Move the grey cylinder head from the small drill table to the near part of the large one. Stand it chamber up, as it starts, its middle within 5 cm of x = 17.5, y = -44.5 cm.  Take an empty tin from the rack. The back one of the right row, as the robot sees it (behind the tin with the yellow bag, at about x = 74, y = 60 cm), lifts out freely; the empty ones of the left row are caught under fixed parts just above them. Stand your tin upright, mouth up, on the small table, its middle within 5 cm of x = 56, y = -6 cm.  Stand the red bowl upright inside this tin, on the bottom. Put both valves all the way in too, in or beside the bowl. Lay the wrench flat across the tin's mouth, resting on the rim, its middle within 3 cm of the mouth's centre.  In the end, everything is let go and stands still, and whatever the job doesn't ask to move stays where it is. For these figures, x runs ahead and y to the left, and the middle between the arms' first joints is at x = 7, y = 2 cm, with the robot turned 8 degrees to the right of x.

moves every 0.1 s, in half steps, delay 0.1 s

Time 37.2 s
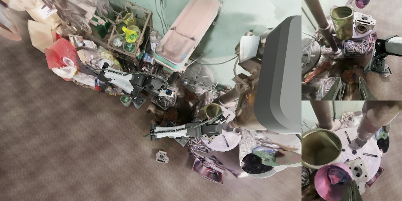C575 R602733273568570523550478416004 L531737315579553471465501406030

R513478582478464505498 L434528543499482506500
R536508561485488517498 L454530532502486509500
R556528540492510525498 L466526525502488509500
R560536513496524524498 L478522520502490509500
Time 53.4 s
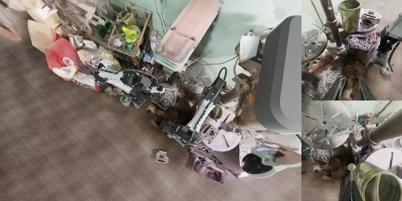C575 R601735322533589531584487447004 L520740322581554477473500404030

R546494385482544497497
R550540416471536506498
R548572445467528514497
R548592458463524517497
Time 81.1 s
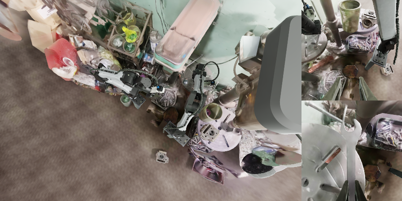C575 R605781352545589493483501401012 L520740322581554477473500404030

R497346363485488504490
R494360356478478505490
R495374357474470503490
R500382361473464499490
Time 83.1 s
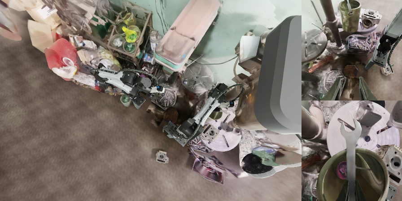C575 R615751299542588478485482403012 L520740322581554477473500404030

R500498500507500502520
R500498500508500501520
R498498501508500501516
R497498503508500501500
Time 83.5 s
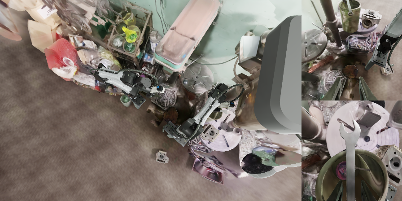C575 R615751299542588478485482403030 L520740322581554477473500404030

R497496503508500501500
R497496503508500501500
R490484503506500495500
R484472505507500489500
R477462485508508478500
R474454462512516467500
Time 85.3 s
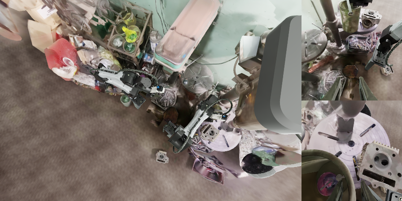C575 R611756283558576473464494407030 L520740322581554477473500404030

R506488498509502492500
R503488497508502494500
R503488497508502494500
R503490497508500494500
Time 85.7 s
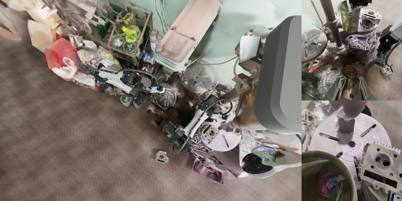C575 R611756283559576473464496407030 L520740322581554477473500404030

R503488497508500494500
R503490497506500495500
R503488497506500495500
R502490499506502495500
R502490499506502495500
R502490499506502495500
R503490497506502495500
R503490497506502495500
R502490499506500495500
R502490499506502495500
R502490499506502495500
R503490497506502495500
R502490499506500495471
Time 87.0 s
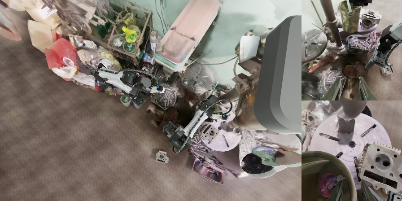C575 R611756283559576473464496407030 L520740322581554477473500404030

R502490499506500495471
R503490497506502495488
R500492497506502495494
R500492497506502495494
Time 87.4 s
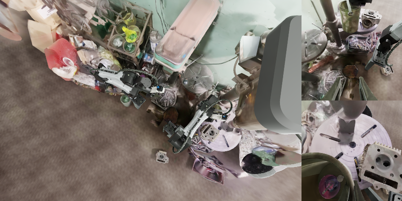C575 R612756283560576474464496407008 L520740322581554477473500404030

R500492497505502496494
R500478500505500496494
R497466503505500496494
R491438520505494496494
R489414537506488495494
R488418577509468492494
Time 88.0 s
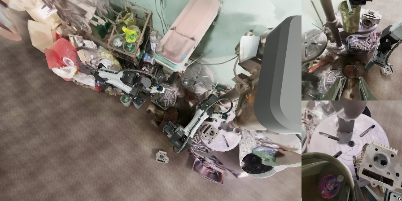C575 R610754284558577473467492406008 L520740322581554477473500404030

R490438601511452491494
R486462619509440495494
R488472631509432495494
R495468649515428496494
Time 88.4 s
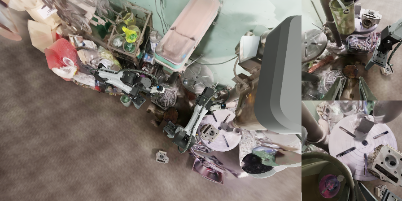C575 R606749298562577486492488401008 L520740322581554477473500404030

R499462663521426494494
R502458674523428494494
R503456681526430494494
R504454685527432496494
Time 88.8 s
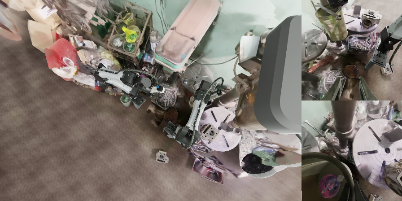C575 R604751317560580505527485405008 L520740322581554477473500404030

R502450686530434496494
R500448688533434496494
R499444689533434496494
R496442692533432496494
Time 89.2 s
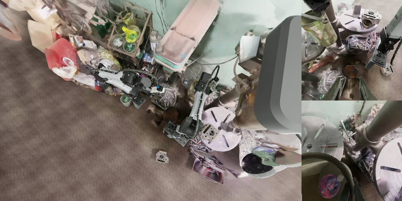C575 R604754339553582522555486418008 L520740322581554477473500404030

R494438693534432498494
R492436690534432498494
R489432687533432499494
R487432671533436499494
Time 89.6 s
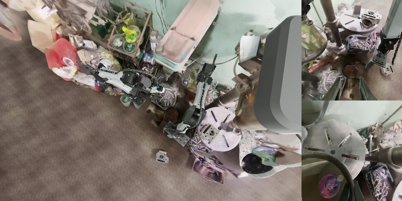C575 R605756363541584536577489437008 L520740322581554477473500404030

R485434656533442499494
R483454619531454500494
R486472594530466499494
R486480568528478500494
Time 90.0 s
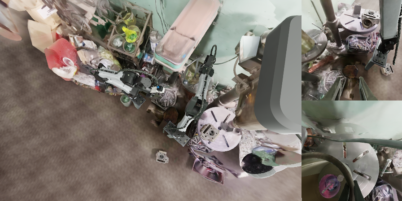C575 R605759380530584546589492456008 L520740322581554477473500404030

R490478560530484499494
R492478553531488500494
R492482548530490502494
R490492542525490503494
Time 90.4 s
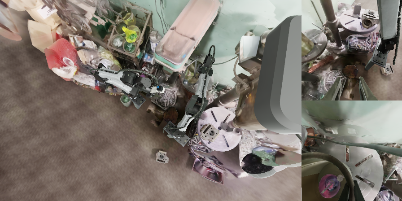C575 R605762384529582549591492460008 L520740322581554477473500404030

R488502536521490504494
R488506530518492503494
R487508526517492505494
R485508523512492506494
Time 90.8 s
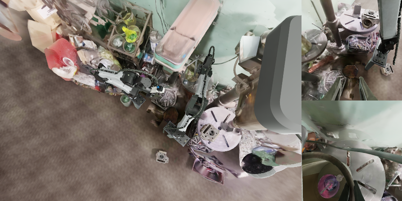C575 R605762386530579554591493460008 L520740322581554477473500404030

R485506520509492505494
R484506518509492505494
R484506518508492507494
R484504518508492507494
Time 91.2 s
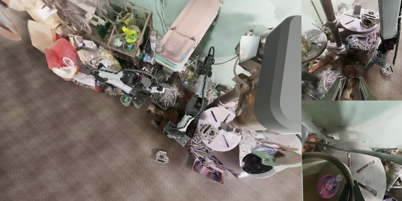C575 R605763386530578555591493460008 L520740322581554477473500404030

R485506517508492507494
R485504517508492507494
R484504518508492507494
R484506518508492507494
R484504518508492507494
R484504518508492507494
R485504517508492507494
R485504517508492507494
R489502512508492507524
R494500505508492507524
R495498507508492507518
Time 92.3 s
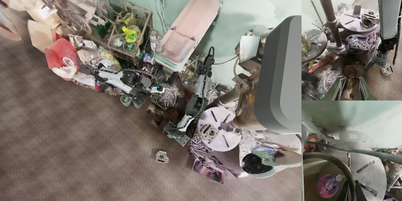C575 R605764386529578555592493460021 L520740322581554477473500404030

R494486512511492504500
R494466512513492503500
R493454508513494503500
R489422493513494503500
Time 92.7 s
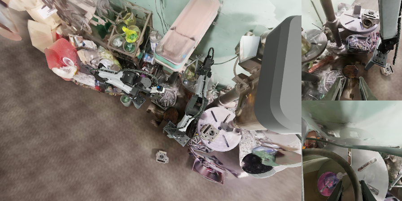C575 R604765385528579554592494461030 L520740322581554477473500404030

R487392477513496503500
R486372442514502504500
R488360409515508506500
R491374394513510507500
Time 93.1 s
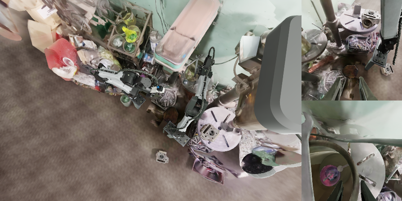C575 R603759380528581552592494461030 L520740322581554477473500404030

R491408391510512510500
R488444412506510511500
R486466429504508512500
R489470455506504511500
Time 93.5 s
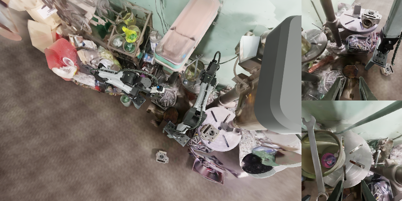C575 R603747364530581551589495454030 L520740322581554477473500404030

R490468469509504508500
R493466485512502506500
R491466492514500504500
R492466496514498504500
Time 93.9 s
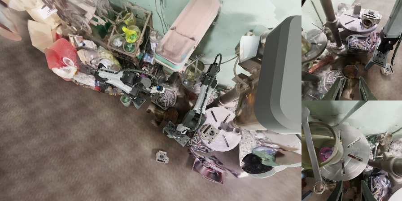C575 R603747359530583547588496452030 L520740322581554477473500404030

R492464499514498504500
R493464501515498503500
R494462502515498503500
R494462502515498503500
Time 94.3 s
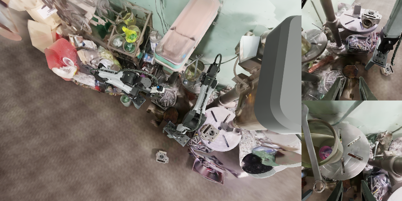C575 R602747359530583547588496452030 L520740322581554477473500404030

R494462502515498503500
R494462502517498502500
R495462504517498502500
R495462504517498502500
R495460504517498502500
R495460504517498502500
R495460504517498502500 L493506508500494503500
R495460504517498502500 L489512514501490507500
R495460504517498502500 L472526533501480514500
R495464504515498503500 L458540550500470523500
R497474505511498501500 L437556572502456532500
R499488508508500501500 L424570587502446540500
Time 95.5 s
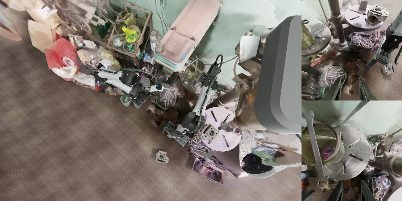C575 R602743358529582550588499452030 L517743326580558485482498402030

R500496510 L413578602503438544500
R500496510 L406582607503432549500
R501498507 L401580609503430549500
R501498507 L398580603503432549500
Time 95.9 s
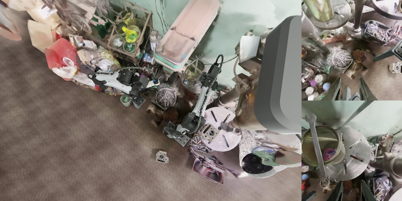C575 R602743358529581552588500452030 L507752340569572508514497401030

R499498506 L400566596504434546500
R499498506 L403556581504442543500
R499498506 L415538569505448537500
R499498506 L422528566505450532500
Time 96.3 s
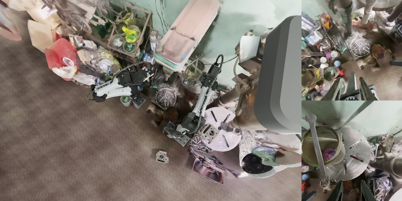C575 R602743358529581552588500452030 L493759359545582536556505418030

R499498506 L429516565506448529500
R499498506 L435510569507446528500
R498500504 L434504587509444524500
R500500503 L432496607515440519500
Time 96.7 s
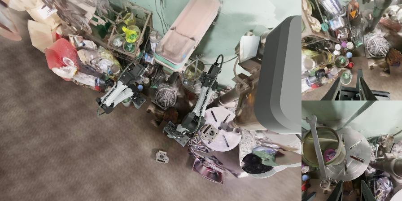C575 R602742359529580552588500452030 L482760370521584550580515442030

L429496635518446509500
L438502649518464503500
L452510663518486493500
L467512671519506485500
